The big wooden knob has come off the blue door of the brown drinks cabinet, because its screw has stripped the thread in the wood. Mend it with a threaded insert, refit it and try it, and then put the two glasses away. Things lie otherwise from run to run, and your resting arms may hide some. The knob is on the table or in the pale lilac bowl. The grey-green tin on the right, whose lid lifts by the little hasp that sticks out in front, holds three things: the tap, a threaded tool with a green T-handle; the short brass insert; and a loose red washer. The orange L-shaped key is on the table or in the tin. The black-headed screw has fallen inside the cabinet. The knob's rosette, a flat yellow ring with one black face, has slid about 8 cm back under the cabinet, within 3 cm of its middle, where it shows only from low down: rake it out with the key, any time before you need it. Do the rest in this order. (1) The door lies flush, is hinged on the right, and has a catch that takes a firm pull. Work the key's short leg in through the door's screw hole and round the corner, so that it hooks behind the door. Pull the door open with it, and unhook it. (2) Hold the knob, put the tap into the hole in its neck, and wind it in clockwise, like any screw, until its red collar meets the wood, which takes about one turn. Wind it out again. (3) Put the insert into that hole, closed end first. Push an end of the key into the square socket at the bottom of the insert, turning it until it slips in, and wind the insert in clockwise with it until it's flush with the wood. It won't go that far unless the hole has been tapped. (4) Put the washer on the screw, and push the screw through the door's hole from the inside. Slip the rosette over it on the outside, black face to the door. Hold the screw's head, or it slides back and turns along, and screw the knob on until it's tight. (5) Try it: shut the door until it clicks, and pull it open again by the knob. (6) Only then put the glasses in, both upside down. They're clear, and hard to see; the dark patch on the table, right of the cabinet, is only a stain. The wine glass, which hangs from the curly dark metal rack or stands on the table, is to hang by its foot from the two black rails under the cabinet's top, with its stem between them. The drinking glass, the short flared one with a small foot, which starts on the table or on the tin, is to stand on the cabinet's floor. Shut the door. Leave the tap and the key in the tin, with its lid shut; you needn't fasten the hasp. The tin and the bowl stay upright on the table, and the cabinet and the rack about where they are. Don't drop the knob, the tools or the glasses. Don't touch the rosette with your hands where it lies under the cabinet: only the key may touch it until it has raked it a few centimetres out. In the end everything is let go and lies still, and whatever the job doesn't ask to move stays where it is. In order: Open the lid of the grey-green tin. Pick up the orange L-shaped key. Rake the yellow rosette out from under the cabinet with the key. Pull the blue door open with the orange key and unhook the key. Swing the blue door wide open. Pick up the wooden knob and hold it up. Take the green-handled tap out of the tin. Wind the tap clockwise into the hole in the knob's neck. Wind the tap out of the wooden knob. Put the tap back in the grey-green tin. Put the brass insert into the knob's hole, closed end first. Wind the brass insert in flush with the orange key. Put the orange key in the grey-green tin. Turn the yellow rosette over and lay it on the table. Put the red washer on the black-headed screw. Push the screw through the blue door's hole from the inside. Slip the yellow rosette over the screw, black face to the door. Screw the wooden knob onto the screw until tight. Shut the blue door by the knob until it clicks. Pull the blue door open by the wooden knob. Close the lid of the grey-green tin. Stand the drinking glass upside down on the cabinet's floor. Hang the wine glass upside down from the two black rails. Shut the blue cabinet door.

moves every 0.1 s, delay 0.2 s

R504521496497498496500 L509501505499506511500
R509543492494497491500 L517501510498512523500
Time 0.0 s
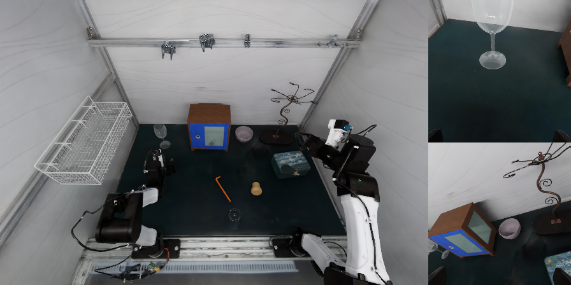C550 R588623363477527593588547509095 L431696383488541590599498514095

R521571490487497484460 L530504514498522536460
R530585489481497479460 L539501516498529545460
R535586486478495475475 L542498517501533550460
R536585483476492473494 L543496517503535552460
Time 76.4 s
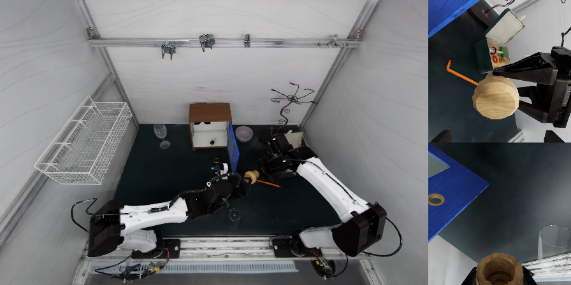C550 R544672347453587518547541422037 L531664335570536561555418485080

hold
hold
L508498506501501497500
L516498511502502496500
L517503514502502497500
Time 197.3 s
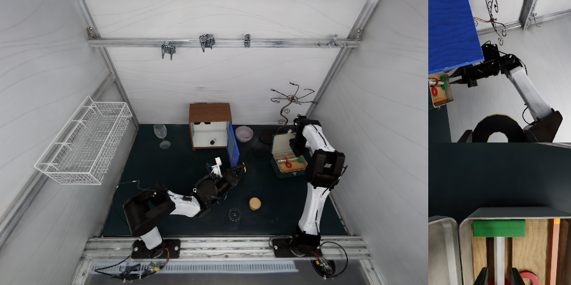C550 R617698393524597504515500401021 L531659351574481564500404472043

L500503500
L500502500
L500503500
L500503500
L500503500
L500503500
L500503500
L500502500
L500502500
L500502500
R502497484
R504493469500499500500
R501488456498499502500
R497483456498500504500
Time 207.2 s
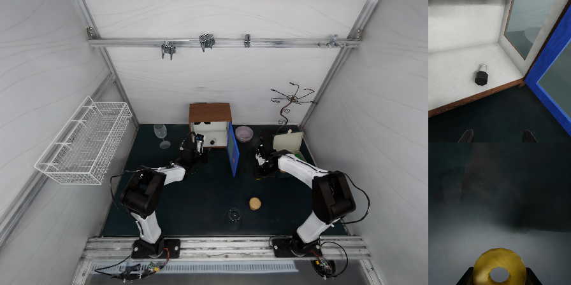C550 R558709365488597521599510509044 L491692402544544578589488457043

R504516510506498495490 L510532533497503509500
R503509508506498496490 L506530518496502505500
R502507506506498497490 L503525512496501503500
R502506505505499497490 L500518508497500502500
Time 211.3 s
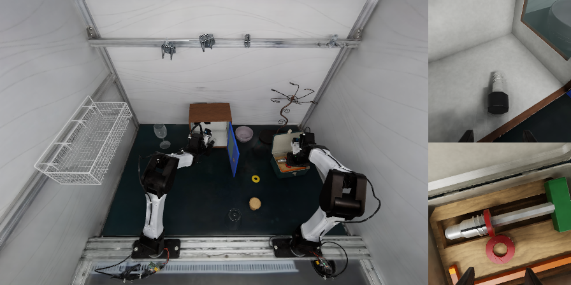C550 R606700382505592538600498491045 L494704419541552575588500452043

R499493506503499501500
R500494504
R501494504
R501494504
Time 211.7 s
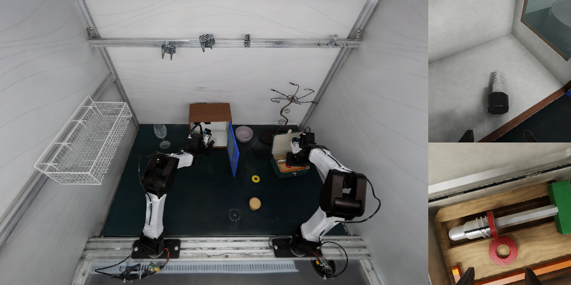C550 R606700382504592539600500492045 L494704419541552575588500452043

R502495503
R502495502
R502497501
R501498500
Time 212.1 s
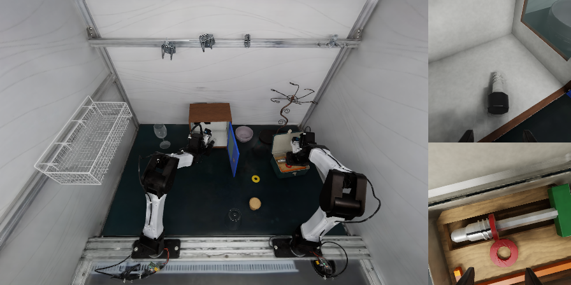C550 R606699383503591540600500492045 L494704419541552575588500452043

R500498500
R500498501
R500498500
R500498500
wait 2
R501509502501500500500 L504507509501497500500
R502518504502500500500 L507514518501495500500
R502524503 L511519522500496500500
R502530498 L512524519498497500500
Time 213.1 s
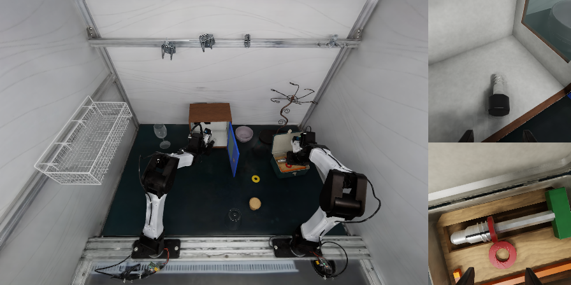C550 R606698384504591542600500492045 L494704421540551576588501453043

R502529498 L512521511
R501528498497500501500 L510516506
R500527497496500501500 L506514500497500499500
R499526494495500501500 L504512498497500499500
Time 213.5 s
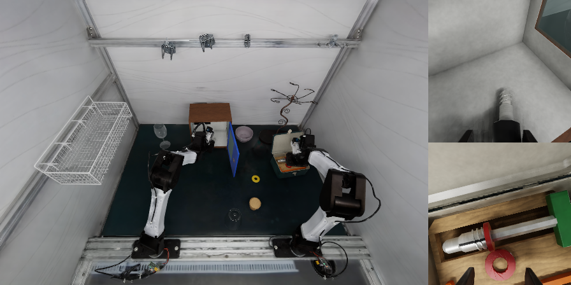C550 R607702385505589545600499492045 L496708428538550578589502455043

R499524493495500501500 L504510497497500499500
R499521493495500501500 L504510497497500499500
R499519493495500501500 L504510497497500499500
R499519493495500501500 L504510497497499499500
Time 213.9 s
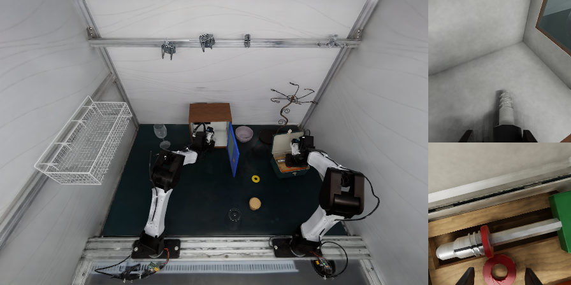C550 R607704385505589545600499492045 L497709429538550578589502455043

R499519493495500501500 L503509497
R499519493495500501500 L503506497
R499517493495500501500 L502502498499500500492
R499510495497500501500 L500501499499500500492
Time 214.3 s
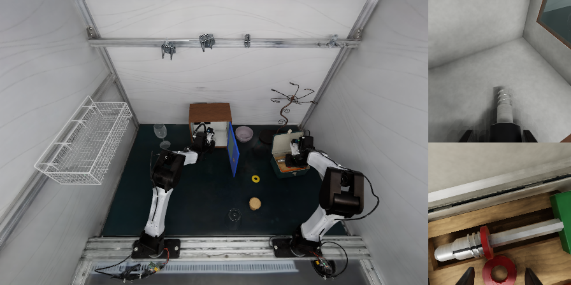C550 R607706385504590544600499492045 L497711428538551577590501456043

R500503498 L499501499499500500484
R500502498 L499501499499500501484
R500502498 L499501499500500501484
R500502498 L499501499500500501485
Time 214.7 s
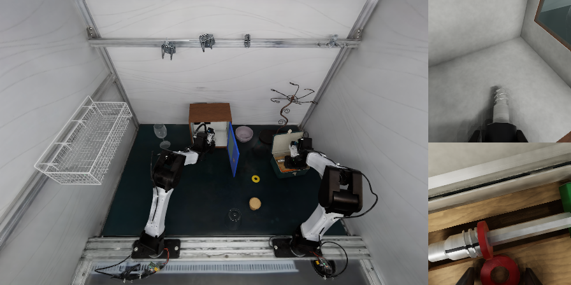C550 R607708384504591542600500492045 L498711428538551577590500456027

R500502498 L499501499500500501492
R500502498 L499501499500500501492
R500502499499500500492 L499501499500500501492
R500502499499500500492
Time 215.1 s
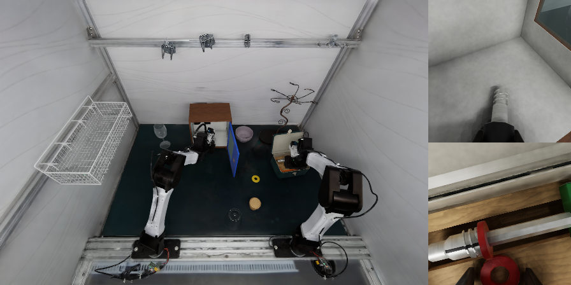C550 R607708384503591542600500492045 L498711428538551577590500456024

R500502498499500500484
R500502498499500500484
R500502498499500500484
R500502498499500500484
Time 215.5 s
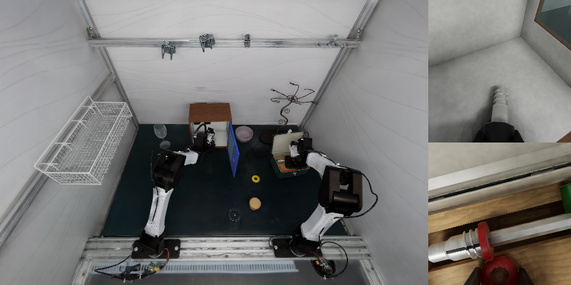C550 R607708384503591542600500492033 L498711428538551577590500456024

R500502498499500500492
R500502498499500500492
R500502498499500500492
R500502498
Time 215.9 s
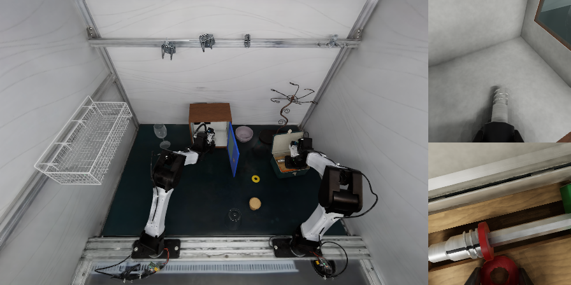C550 R607708384503591542600500492033 L498711428538551577590501456024

R500502498 L493493495499493500490
R500502498 L487486491500487500490
R499480496 L488483486500479499490
R498459493499501501490 L490480483501474497490
R491449490499501507490 L501487486501480496490
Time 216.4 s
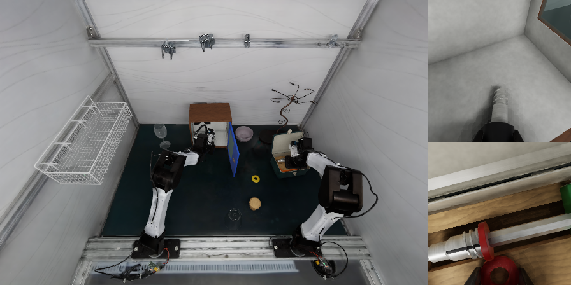C550 R607708384503591542600500492033 L496711426532552579592502461024

R486441491502502511490 L508493490501486496490
R471429497511505526490 L506497496501492496490
R456421500518507541490 L502500499500495496490
R439423493515508553490 L499500501500496497490
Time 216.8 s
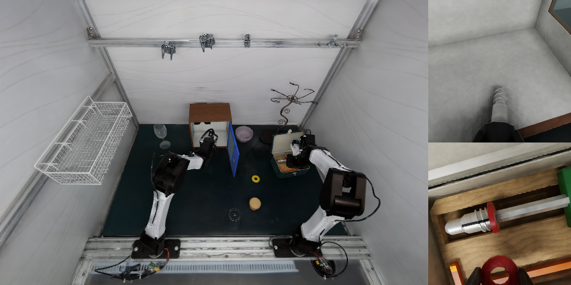C550 R605701380497593536599506491033 L497711421518553583597504476024

R426428484511507560490 L499500501500497497490
R419441475501504561490 L499500501500498497490
R420448471495501561490 L500500501500499497490
R423449474491498556490
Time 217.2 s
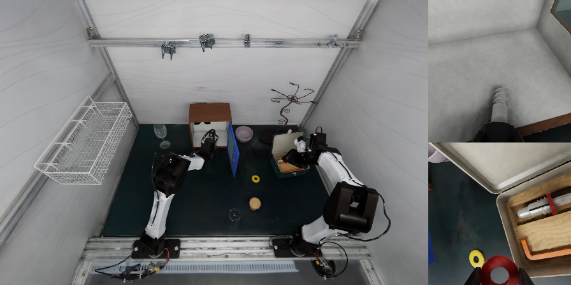C550 R590685376462579547585550484033 L497711421516553583598503479024

R423448474490494552490
R423446475489491546490
R425446475488489542490
R430449477489489534490 L501500501500500499523
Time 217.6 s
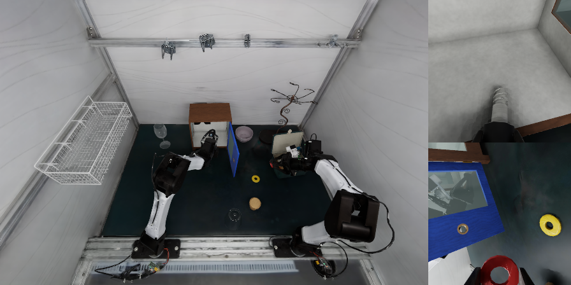C550 R568680366427557538549582471033 L497711421516553583598502480024

R435453478490489527490 L501500501500500499523
R449460482493491519490 L502495504504500499516
R462467486497492514490 L502489506507501499500
R478471493501495509490 L502483507518500497500
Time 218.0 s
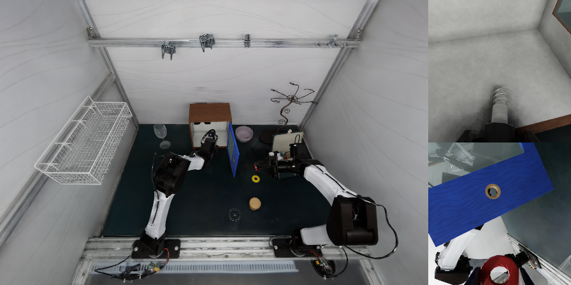C550 R547674358410537522526587459033 L497711421516553583598501480045

R488473497504497507490 L502479507527500495500
R493474499506498505490 L501481505531500495500
R494475499507498505490 L502480505533500495500
R494476498508497504490 L504489503527500496500
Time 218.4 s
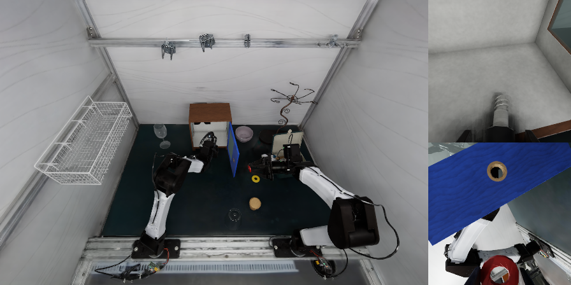C550 R541672356407533517522585453033 L497709421518541590598499481046

R494476497508497504490 L504496501521500497500
R495479497508497503490 L504496500514500499500
R496484499506498502490 L503497499508500500500
R498490501504499501490 L503498499504501501500
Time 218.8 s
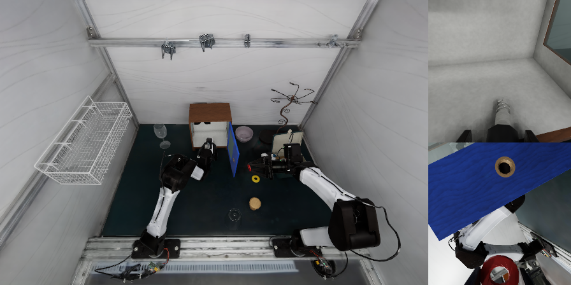C550 R540669356406530517520587455033 L497710422519519596598499481046

R499495502 L503499499502501502500
R500497502 L503499499
R500499501 L503500499
L503501499
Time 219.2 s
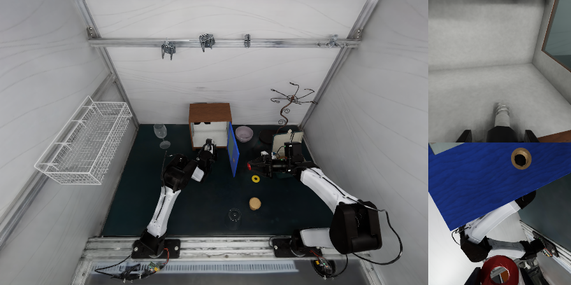C550 R539666356406528517519589459033 L497709422519515597598498481046

L502501499
hold
hold
hold
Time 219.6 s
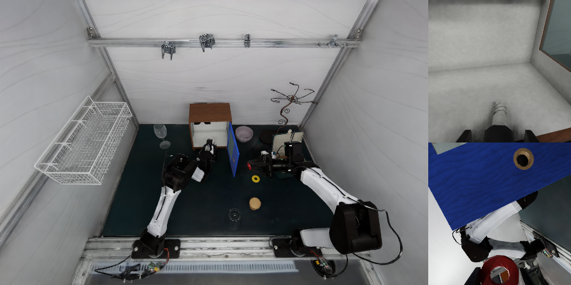C550 R539666356406528517519589459033 L498709422519515597598500480046

hold
L501500500
L502500499500501499500
L502500500
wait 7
L501499500500500500460
L501499500500500500460
L501499500500500500476
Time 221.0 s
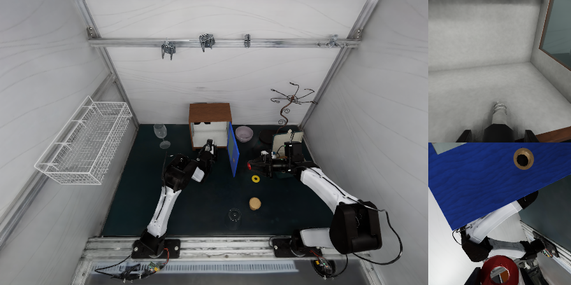C550 R539666356406528517519589459033 L498710422519515597598501480035

L500499500500500500477
L500499500500500500477
L500499500500500500477
L497484498501499499490
L495468495502498498490
L494461477503500495490
L496454461503503492490
